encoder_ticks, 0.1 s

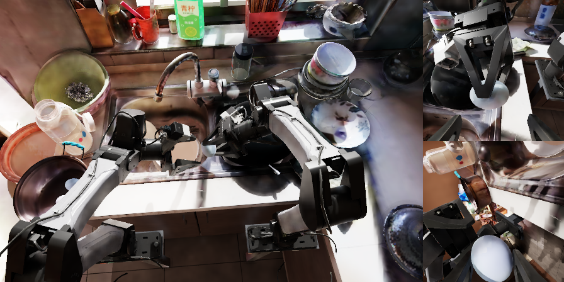R joints 10 84 59 -57 -61 27, 229 -34 177, -10 87 -48, -27 -48 -83, 46. L joints -17 66 37 -15 60 38, 216 16 184, 9 -93 -36, -99 -11 2, 77. Camera -109 -16 859, 46 -3 -89, -6 -100 0
2167,3009,2721,1398,1359,2352,46,1851,2796,2473,1877,2733,2484,77

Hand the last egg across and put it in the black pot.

2167,3009,2721,1398,1359,2352,39,1788,2842,2455,2021,2675,2387,77
